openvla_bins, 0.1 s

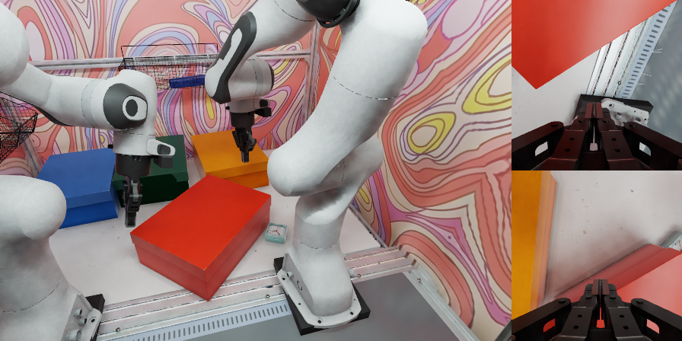R -35 -47 936, 4 90 44, 51 36 -79, 1. L -296 114 673, -11 98 14, 51 18 -84, 1. Camera 644, 0 -86 -52

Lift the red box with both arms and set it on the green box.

126 131 130 127 126 128 0 132 133 127 127 127 129 1
